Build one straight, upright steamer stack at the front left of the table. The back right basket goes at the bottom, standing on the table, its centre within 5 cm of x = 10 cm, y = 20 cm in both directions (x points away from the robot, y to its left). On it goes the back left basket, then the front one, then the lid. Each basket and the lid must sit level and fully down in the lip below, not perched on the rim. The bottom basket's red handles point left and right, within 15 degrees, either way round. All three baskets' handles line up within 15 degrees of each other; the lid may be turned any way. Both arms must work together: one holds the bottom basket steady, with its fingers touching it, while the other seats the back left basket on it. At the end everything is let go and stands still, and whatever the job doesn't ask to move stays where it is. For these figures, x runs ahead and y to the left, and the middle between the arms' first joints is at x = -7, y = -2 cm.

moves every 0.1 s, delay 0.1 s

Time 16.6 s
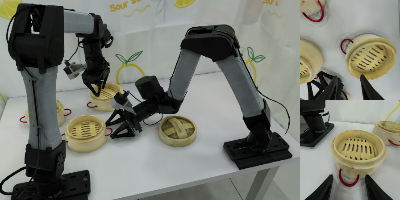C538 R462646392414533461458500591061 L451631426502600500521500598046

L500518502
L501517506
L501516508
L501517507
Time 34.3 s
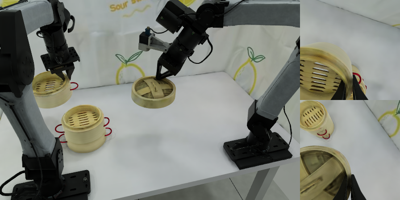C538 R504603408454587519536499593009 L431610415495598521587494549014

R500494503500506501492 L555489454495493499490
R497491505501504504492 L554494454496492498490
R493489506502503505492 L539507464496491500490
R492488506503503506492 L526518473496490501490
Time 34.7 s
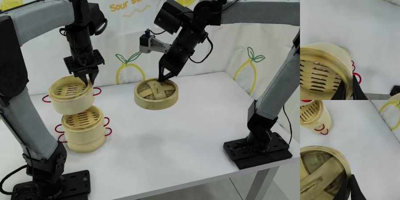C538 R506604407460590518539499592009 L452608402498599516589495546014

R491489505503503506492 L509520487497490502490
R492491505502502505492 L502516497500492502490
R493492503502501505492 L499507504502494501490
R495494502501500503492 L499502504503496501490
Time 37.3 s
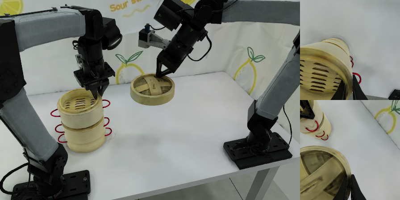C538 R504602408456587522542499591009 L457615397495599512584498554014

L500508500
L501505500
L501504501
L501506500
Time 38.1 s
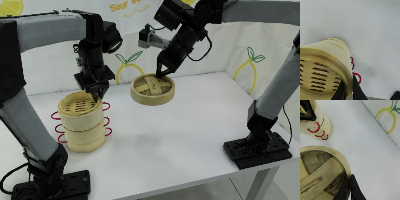C538 R504602408456587521542499591009 L457618397495599512584498554014

L501506501
L501503501
L501503500
L500503500
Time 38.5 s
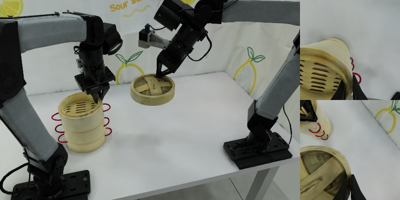C538 R504602408456587521542499591009 L457619397495599512584498554014

L500504500
L500503500
L500503499
hold
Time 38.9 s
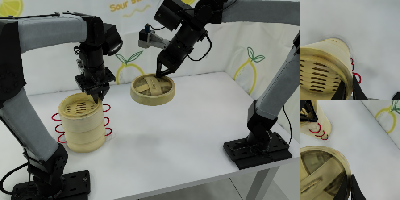C538 R504602408456587521542499591009 L457619397495599512584498554014

hold
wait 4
L501498500501500499533
L501495500502500499533
L501484501506500497525
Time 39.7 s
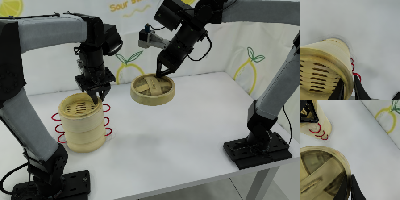C538 R504602408456587521542499591009 L457620397495599512585498553033

L502474502510500495500
L501459501513500493500
L500448500514500492500
R480493497500501501492 L484448502513499495500
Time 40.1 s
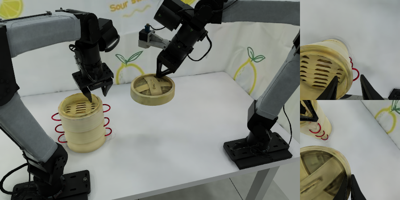C538 R504602408456587521542499591009 L457614397499598519584491553045

R460485495501502502492 L467454502510499499500
R436485492501504503492 L443470503506499504500
R426494491500507501492 L432481504503501508500
R425504491499509500492 L427489507501503509500
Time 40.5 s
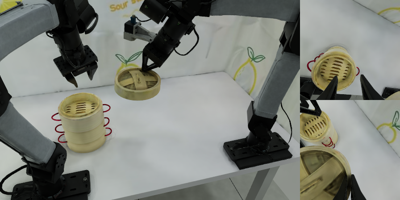C538 R490595405452585522540499592009 L444602399498596529581484557045

R425508492499511501492 L429492510500507510500
R430509493499511501492 L429491513500509509500
R433509494500511501492 L430490517501510509500
R449522496499509497492 L431489519502510509500
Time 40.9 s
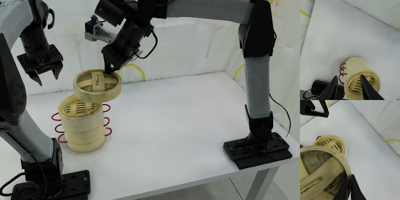C538 R463594400450583524544501590009 L418602399488596525579494561045

R464535498499508492492 L433488520504510509500
R486542501499507489492 L445488519504509507500
R497541502499506488492 L455490517504509506500
R504530502500504491492 L475490515505508504500
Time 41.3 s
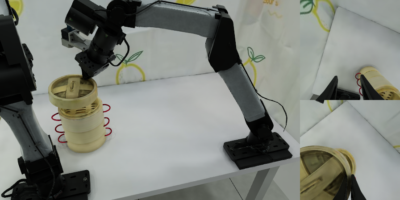C538 R450599399453584525549501587009 L396601401483596523581500559045

R503519501500503494492 L488490513505506503500
R501515501501503496492 L497489512505505502500
R500514501501503497492 L498489511505503502500
R500514502501503497492 L498490510505502502500
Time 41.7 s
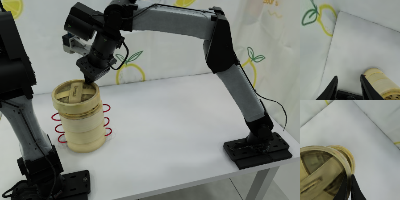C538 R451602399456586525550500587009 L392601402483596524584502555045

R499514501500502497492 L498491510505501501500
R499514501500502497492 L498492509505501501500
R500513501500501497492 L499495507503500501500
R500508501 L500498503
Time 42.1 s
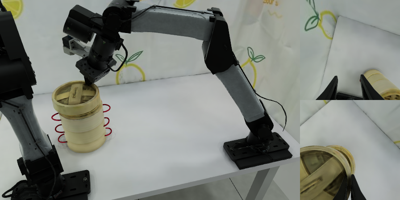C538 R451604399458587526551499586009 L392599404482594527584501554045

R501504500
hold
hold
hold
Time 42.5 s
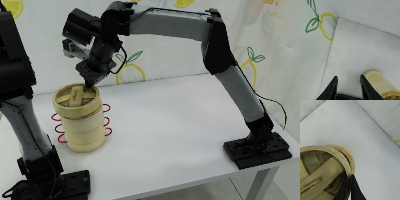C538 R451605399459587527551498586009 L392599404481594528584501554045

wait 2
R499497504
R498495509
R497499511
R497504512
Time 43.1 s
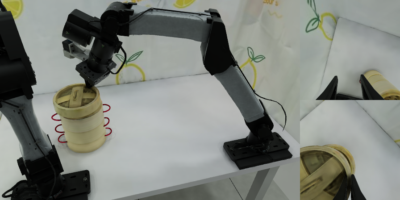C538 R451606399459587527551498586009 L392599404481594528584500554045

R498503511
R498503508
R497499504
R497499502
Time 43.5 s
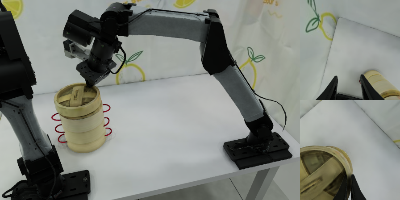C538 R451607401460588527552497585009 L392599404481594528584500554045

R497499502
R497499502
R498499502
R498499502
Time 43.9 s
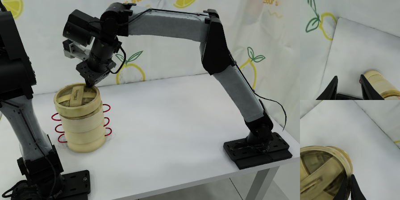C538 R451607401460587527551497586009 L392599404481594528584500554045

R499499502
hold
hold
hold
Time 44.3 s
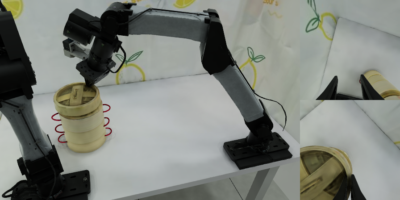C538 R450607402459587526551498586009 L392599404481594528584500554045

hold
R500502501
R500503503499501500492
R500506503
R501509502
R501510501
R501507499
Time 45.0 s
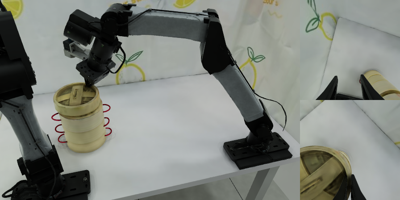C538 R450608403459587526551499586009 L392599404481594528584500554045

hold
hold
R501502499
R502504499
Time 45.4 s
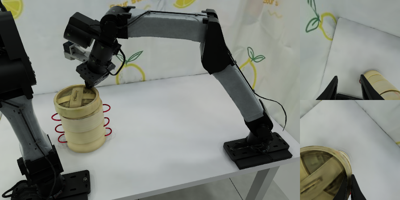C538 R450609403459587526551499586009 L392599404481594528584500554045

R502506499
R503508499
R502508499
R502508499
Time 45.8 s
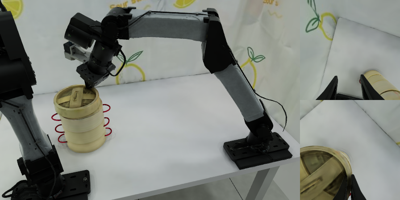C538 R450609403458587526551499586009 L392599404481594528584500554045

R502508499
R503508499
R502508499
R502508499
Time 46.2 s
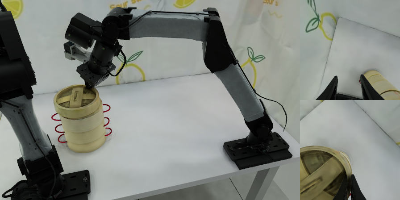C538 R450609403457587526551499586009 L392599404481594528584500554045

R502508499
R502508499
R502503499
R503498499
R503493499
R503489499498500497492
R503489498
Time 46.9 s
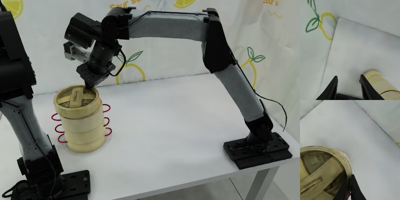C538 R450609403458587526551499586009 L392599404481594528584500554045

R504490499
R507494499
R505495500
R504493500
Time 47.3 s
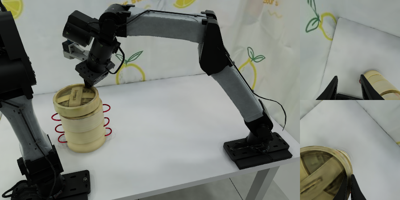C538 R450608402459588525551499586009 L392599404481594528584500554045

R503493501
R502494501
R501495501
R500498500
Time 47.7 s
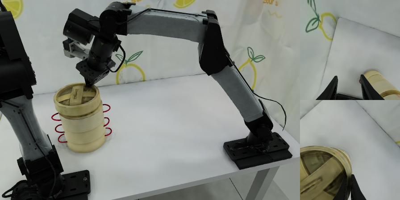C538 R450607402460588524551499586009 L392599404481594528584500554045

hold
hold
hold
hold
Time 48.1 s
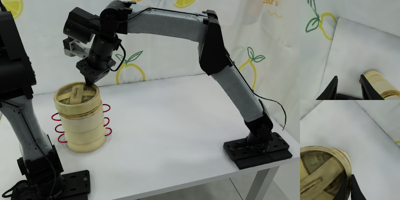C538 R450606403460588525551499586009 L392599404482594528584500554045

hold
R499503500
R499504500
R499507500
R499509500
R499510500
R499505500
R498500500
R498498500
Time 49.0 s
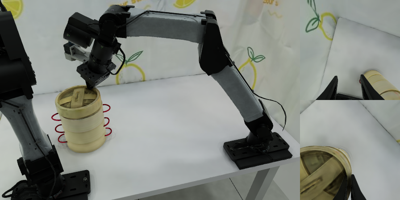C538 R451610403461589524551499586009 L392599404482594528584500554045

R499500500
R499503500
R500504500
R501503500
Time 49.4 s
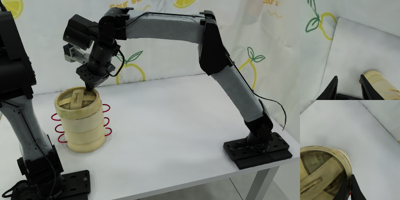C538 R450611403460589525551499586009 L392599404482594528584500554045

R503502499
R504502499
R504502499
R504502499
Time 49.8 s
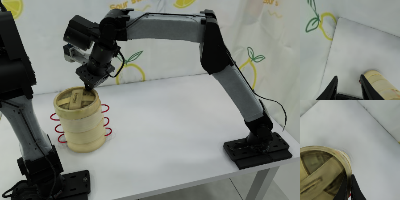C538 R449611403459588525552500586009 L392599404482594528584500554045

R504502499
R504502499
R504502499
R504501499
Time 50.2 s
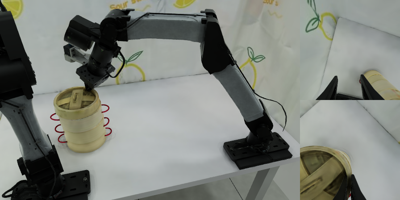C538 R449611403459588525552500586009 L392599404482594528584500554045

R503501499
R503501499
R503501499
R503501499
R503501499
R503501499
R503501499
R503501499
R503501499
R503501499
R502501500
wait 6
R502495500500500500514
R501490500500500502511
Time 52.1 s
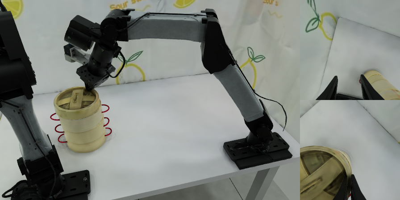C538 R450611403459588525552500586009 L392599404482594528584500554045

R502466500501500508508
R500443499502500515500
R505428501504500519500
R509419503505500523500
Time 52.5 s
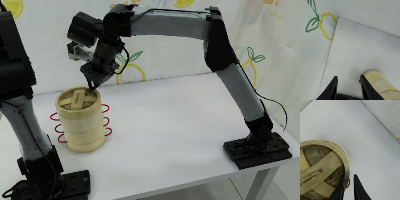C538 R454607402460589524551500586019 L392599404482594528584500554045

R523442508506500519500
R534470514507500513500
R530498518507501508500
R519508520507501506500
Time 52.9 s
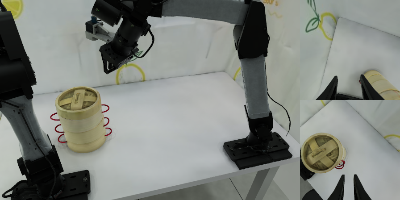C538 R469595403455586525551501586019 L392599404482594528584500554045

R498501516507500509500
R486490512506500511500
R478479510506500513500
R478476509506500514500
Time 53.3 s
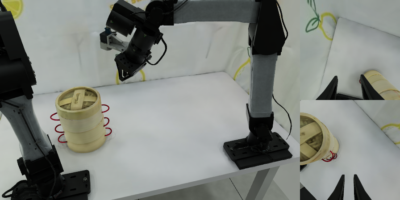C538 R477602405460588526551498586019 L392599404482594528584500554045

R480477509506500513500
R480477509506500513500
R482479508505501512500
R485482507504501510500
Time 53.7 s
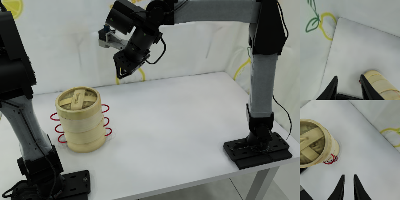C538 R475600406456585528551498586019 L392599404482594528584500554045

R488487505502501508500
R491491503501500505500
R495494502500500503500
R497496501
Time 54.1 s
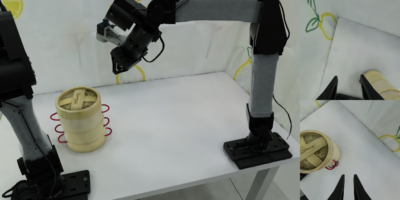C538 R472597407450581530551499586019 L392599404482594528584500554045

R498498500
R500500499
R500502499
R501502499
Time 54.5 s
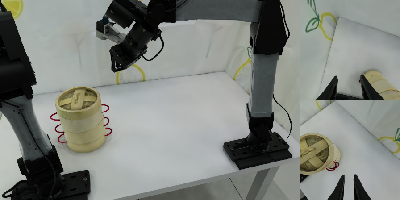C538 R471596408449580531551500586019 L392599404482594528584500554045

R501502498
R501502499
R501503499
R501502498
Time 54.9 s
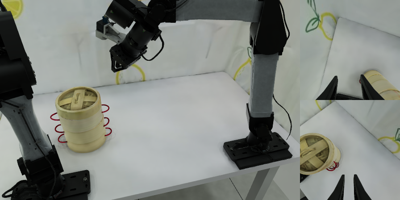C538 R471596408449580531551500586019 L392599404482594528584500554045

R501502499
R501502499
R501502499
R501502499
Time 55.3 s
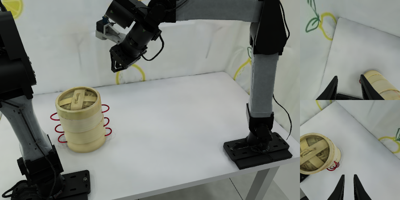C538 R471596408449581530551500586019 L392599404482594528584500554045

R501502499
R501502500
hold
hold
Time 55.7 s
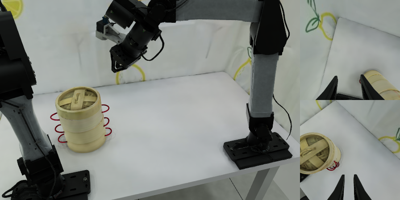C538 R471596407449581530551500586019 L392599404482594528584500554045

done
